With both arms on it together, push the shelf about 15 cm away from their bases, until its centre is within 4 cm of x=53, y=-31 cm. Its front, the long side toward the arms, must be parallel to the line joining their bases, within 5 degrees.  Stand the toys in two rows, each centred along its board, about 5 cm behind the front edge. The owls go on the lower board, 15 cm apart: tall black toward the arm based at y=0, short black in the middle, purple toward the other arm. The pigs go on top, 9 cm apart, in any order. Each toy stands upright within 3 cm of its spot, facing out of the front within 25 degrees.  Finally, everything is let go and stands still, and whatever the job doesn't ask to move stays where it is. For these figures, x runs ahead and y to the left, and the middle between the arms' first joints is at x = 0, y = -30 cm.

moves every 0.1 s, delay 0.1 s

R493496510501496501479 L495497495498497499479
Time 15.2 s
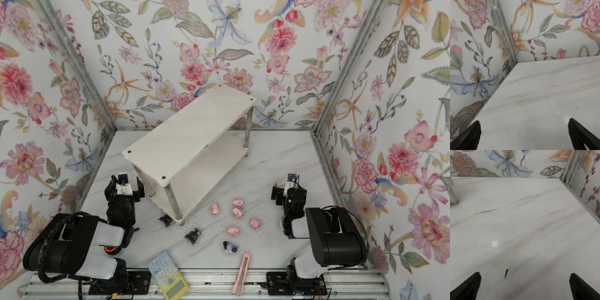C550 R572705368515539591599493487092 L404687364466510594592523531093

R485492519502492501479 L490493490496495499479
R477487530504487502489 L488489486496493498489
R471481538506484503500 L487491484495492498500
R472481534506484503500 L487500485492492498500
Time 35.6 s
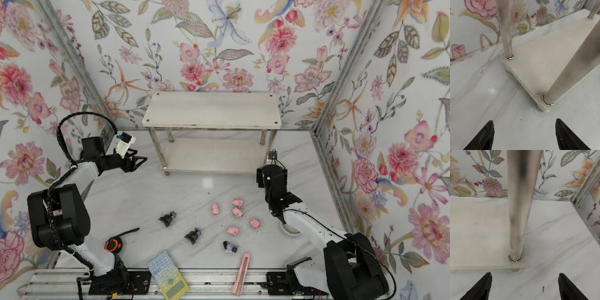C550 R552679372511544589599488494069 L417681387557554562577492436066

R498502477483484499500 L520539446474501511500
R498505473481483499500 L518538444473500512500
R497507472481483499500 L515537448474500511500
R497509466480481499500 L515538446473500512500
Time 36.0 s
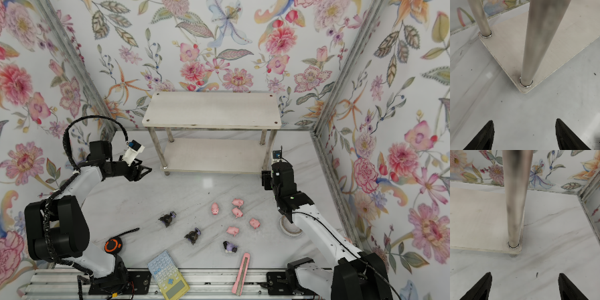C550 R554676367503554584599488504069 L424684375552568553576491436066

R497509460478480500500 L515539444471500513500
R496509463480481500500 L512536449473500511500
R495507458480480501500 L513535447472500512500
R495508452478478501500 L514535445471499514500
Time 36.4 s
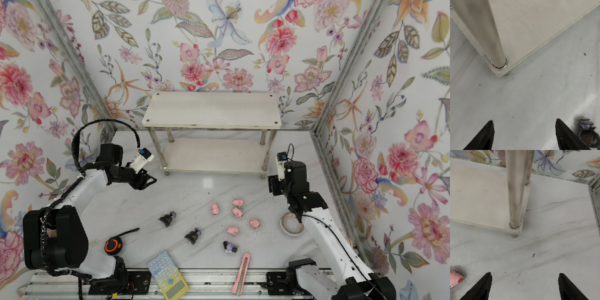C550 R557675359494565576598489517069 L430688365545579541575491435066

R495508456480481501500 L512532450473499512500
R493505453480480502500 L515531448472499514500
R492507448479479503500 L513530446472498516500
R493507453481481503500 L509527452475497515500
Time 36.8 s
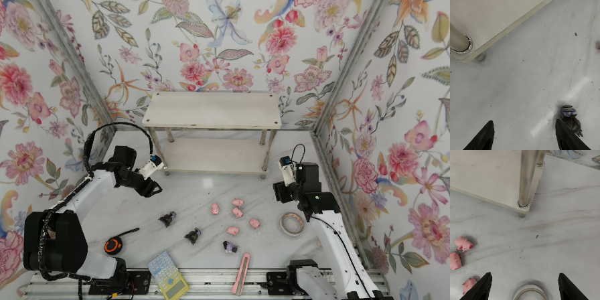C550 R560675349485576564595492531069 L437692356537589526574489434066

R490507464486485504500 L510525452476498516500
R486507476490488504500 L506522455478496516500
R487507483492491504500 L504521457478496517500
R489504487494493504500 L502519462480497515500
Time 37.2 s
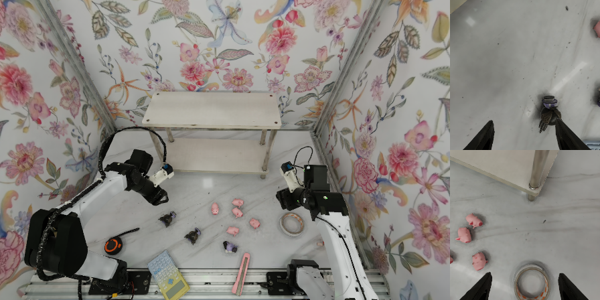C550 R560675342480580556592496539069 L444696347528595514574489433066

R490503489495494504500 L497518467482496514500
R491502491496495503500 L495518470483496513500
R493501493497496503500 L495518471484497513500
R495501495498498502500 L494517472484498512500
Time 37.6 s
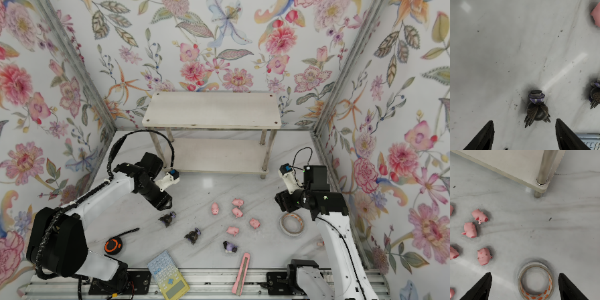C550 R558676340477581553591498542069 L447697342522597509575489434066

R497501497 L494515474485498512500
L493515475485498511500
L493514475486498511500
L492515475486498511500
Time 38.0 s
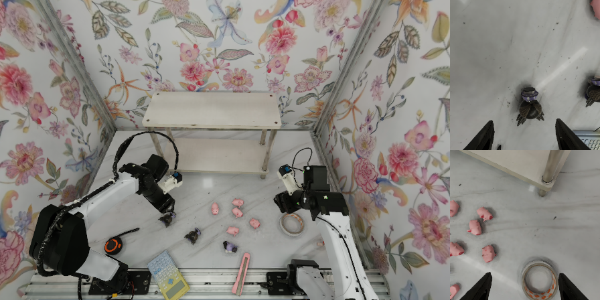C550 R557676339475582552590500543069 L449698340519598505575489435066

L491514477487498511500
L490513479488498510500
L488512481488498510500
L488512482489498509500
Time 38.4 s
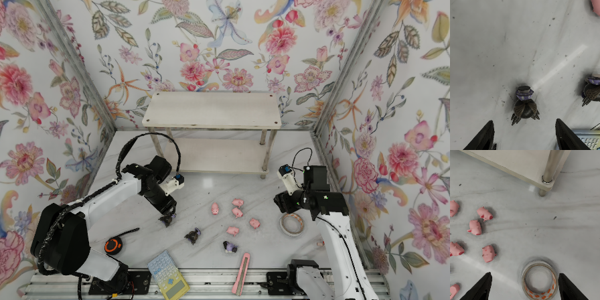C550 R557676339475582552590500543069 L449698338517598503575489435066

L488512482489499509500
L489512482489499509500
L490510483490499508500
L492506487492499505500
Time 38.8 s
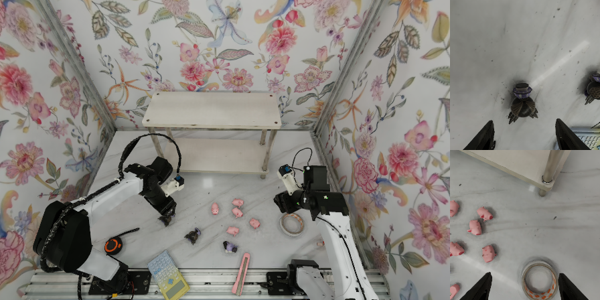C550 R557676339475582552590500543069 L448701336513599498576489436066

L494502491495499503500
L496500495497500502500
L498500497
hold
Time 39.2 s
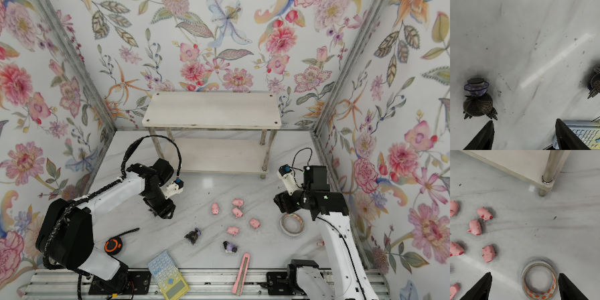C550 R557676339475582552590500543069 L447701334510599494577489437066

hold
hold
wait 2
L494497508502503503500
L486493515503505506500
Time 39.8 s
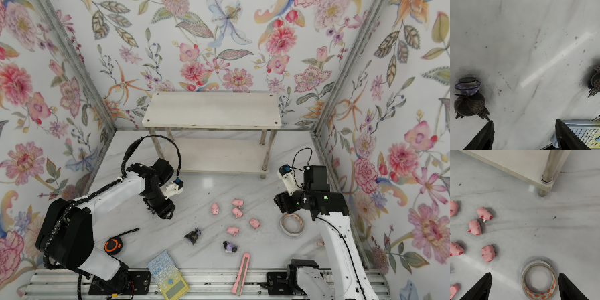C550 R557676339475582552590500543069 L447701334509599494577489437066

L481493521505507509500
L478496521506508510500
L479499517505508510500
L482501513504507508500
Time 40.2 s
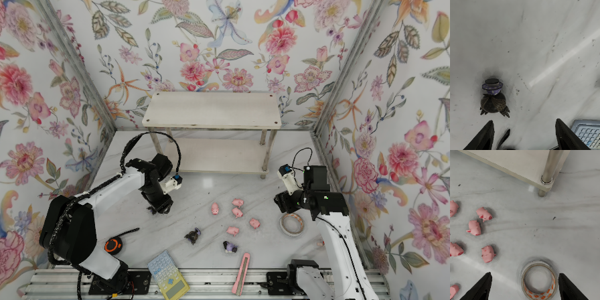C550 R557676340475582552590500543069 L442700340501600499574498432066

L486501513504506506500
L488502512504505505500
L491503513504504504500
L492504513504504504500
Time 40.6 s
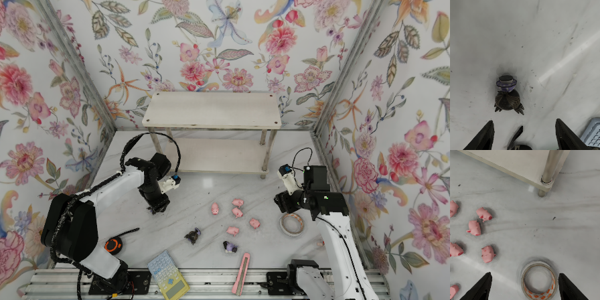C550 R557676340475582552590500543069 L438700342495600500571503429066

L492504513504504503500
L492503513504504503500
L493503511504503503500
L495502509503502502500
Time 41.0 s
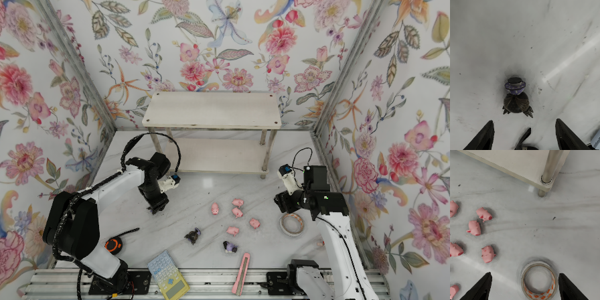C550 R557676340475582552590500543069 L436702344493600502568507427066

L497501507503502501500
L497501505
L498501504
L498501504
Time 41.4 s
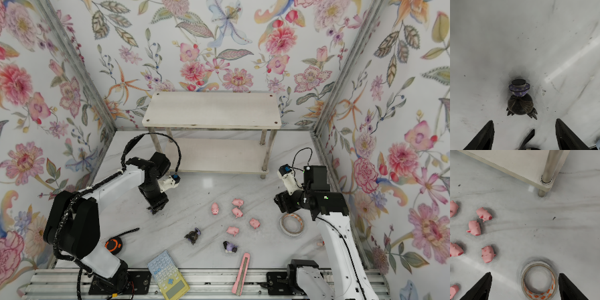C550 R557676340475582552590500543069 L436702345492600504568508427066

L498501502
L498501501
hold
L499501498
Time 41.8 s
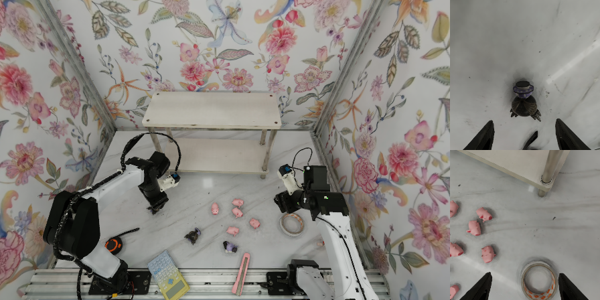C550 R557676340475582552590500543069 L436702347492600505567509426066

L499501498
L500501498
hold
hold
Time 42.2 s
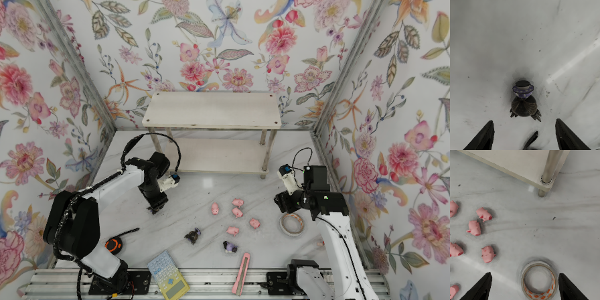C550 R557676340475582552590500543069 L436702346492600505567509426066

L499507500499498500500
L498515502497497501500
L497522502497497501500
L497527502497496501500
L498525501498497500500
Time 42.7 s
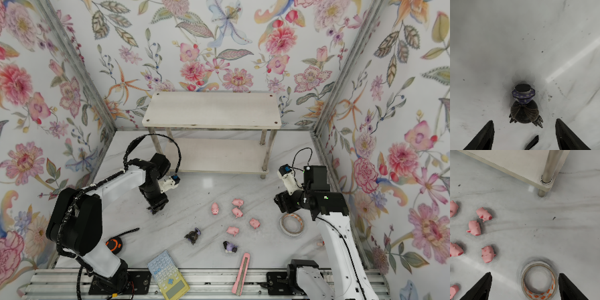C550 R557676340475582552590500543069 L435707346491600502568507427066

L499521503
L500517505
L500516504
L501511503
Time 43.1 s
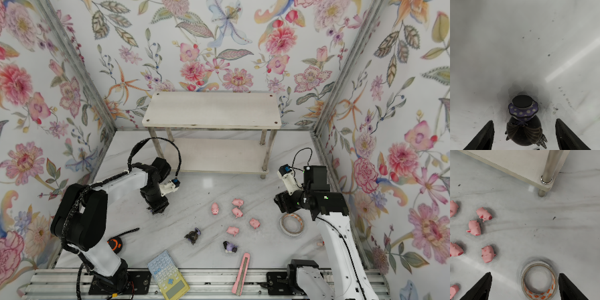C550 R557676340475582552590500543069 L434713346491600501569507428066

L501507502
L501504501500499500495
L501503500499499500495
L500503499499499500492
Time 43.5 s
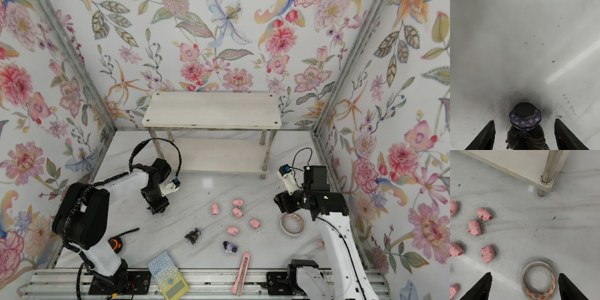C550 R557676340475582552590500543069 L434714347491600502569508428061

L500503499499499500492
L500502499499499500492
L501501499499499500492
L501501499499499500492
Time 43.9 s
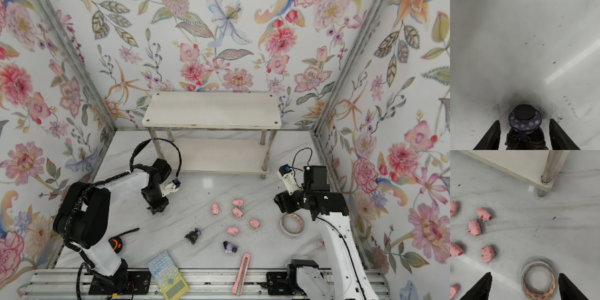C550 R557676340475582552590500543069 L434715347491600501569507428050

L501500500500500499492
L501499500500500499492
L501499501500500499492
L501499500500500499492
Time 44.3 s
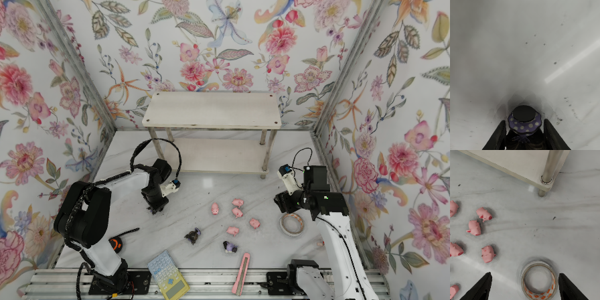C550 R557676340475582552590500543069 L434715347491600501570507428039

L501499501500500499492
L501499501501500499495
L501499501501500500495
L501495501501500500506
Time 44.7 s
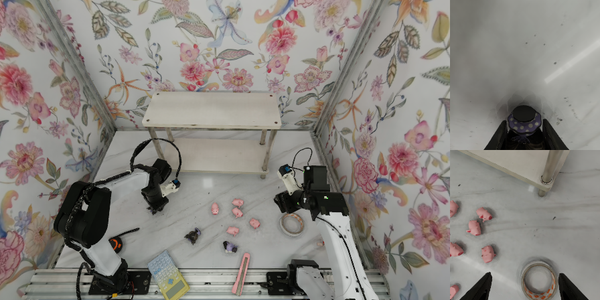C550 R557676340475582552590500543069 L434715347491600501570507429038

L500492500
L501485500
L501477501
L501468502
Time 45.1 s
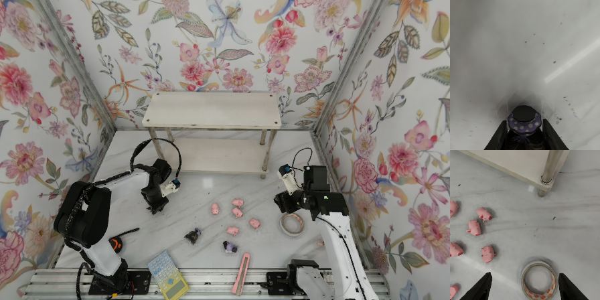C550 R557676340475582552590500543069 L434714347490600500570507428038

L501462502
L500470500
L499480497
L498490495
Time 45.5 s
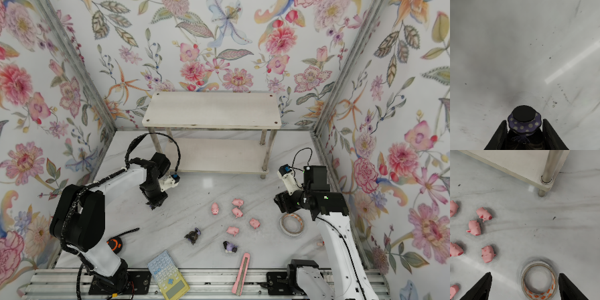C550 R557676340475582552590500543069 L435706348491600502570508429038

L499492497
L500492499
L500492500
L500492501
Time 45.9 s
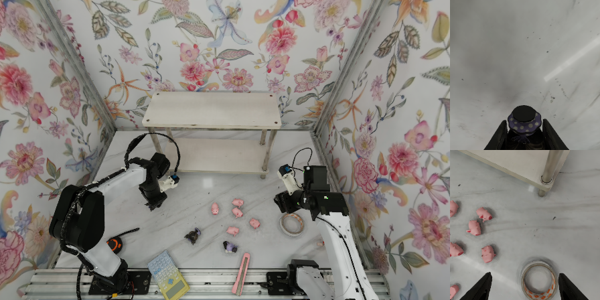C550 R557676340475582552590500543069 L434706347491600500570507428038

L501493502
L500496501
L500499501
hold
